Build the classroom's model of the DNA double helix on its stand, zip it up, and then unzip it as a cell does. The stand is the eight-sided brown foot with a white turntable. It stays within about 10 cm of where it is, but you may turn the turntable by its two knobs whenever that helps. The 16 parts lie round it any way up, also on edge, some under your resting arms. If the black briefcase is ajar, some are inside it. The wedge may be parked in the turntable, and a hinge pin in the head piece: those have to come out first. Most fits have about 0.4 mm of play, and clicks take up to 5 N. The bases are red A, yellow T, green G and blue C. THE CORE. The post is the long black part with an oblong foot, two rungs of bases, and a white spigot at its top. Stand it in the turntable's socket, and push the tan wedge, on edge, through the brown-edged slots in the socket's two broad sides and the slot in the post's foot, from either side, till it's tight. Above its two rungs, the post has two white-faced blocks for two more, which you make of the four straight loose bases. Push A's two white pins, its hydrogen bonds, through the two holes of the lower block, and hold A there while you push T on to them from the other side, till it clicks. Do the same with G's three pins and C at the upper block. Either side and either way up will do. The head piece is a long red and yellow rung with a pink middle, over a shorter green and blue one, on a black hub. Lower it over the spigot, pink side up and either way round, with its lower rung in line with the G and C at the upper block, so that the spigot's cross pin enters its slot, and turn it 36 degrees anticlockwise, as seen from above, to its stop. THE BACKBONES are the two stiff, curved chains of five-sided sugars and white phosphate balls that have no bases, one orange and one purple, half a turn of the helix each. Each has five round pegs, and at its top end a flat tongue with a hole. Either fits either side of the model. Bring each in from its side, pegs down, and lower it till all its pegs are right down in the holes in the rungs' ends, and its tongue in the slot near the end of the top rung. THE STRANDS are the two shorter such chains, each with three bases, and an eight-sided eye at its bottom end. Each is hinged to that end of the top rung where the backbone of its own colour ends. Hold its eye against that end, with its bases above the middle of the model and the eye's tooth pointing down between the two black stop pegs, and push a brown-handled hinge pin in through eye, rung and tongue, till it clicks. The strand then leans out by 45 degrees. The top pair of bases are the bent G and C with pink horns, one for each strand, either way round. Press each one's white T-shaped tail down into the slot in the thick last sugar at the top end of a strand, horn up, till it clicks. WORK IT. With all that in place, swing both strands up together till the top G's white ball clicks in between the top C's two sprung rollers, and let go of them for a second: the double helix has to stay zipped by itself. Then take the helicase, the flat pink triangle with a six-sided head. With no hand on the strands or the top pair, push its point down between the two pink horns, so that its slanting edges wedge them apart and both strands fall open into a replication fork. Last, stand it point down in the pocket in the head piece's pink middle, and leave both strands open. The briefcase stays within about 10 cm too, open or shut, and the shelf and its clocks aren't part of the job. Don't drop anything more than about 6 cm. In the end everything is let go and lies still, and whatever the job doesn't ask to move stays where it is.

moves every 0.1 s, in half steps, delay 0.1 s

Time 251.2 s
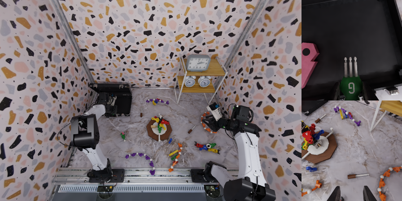C551 R585661349455565561581501559030 L432704394508584554598501483033

L497492493
L497496495
hold
hold
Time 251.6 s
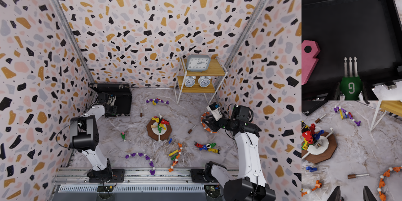C551 R585661349455565561581501559030 L432703392508584554599501483033

hold
hold
hold
R500498544511500477500 L542486476487482466490
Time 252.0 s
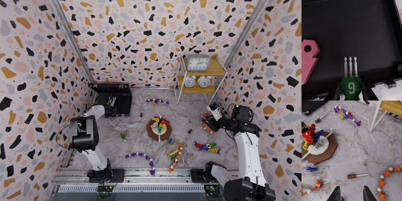C551 R585661349455565561581501559030 L432703392508584554598501482033

R499498591520498456500 L580474451474462432490
R462494624528490447500 L608446435464450412490
R438484637536488449500 L619426430459446405490
R403468623543486456500 L623414429453448408490
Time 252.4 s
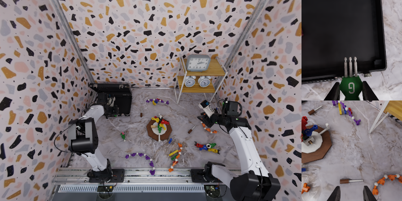C551 R578666359460570559574486566030 L440699385523585548596474499033

R383456610545484466500 L619408428448450412490
R393454582542488478500 L612404425443452417490
R412456562534492487500 L607404418439454420490
R428456548532498490500 L592410422445462431490
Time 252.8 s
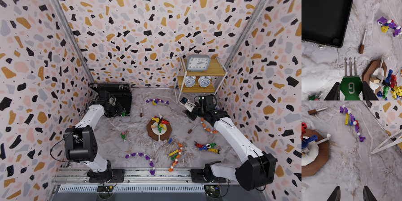C551 R556667371463569562557464574030 L458683374550578538572438532033

R429454546531498492500 L579416431450470442490
R424454539531498496500 L560430446462478456490
R422454533531498498500 L548442462470484467490
R423452529530498500500 L537458471477490476490
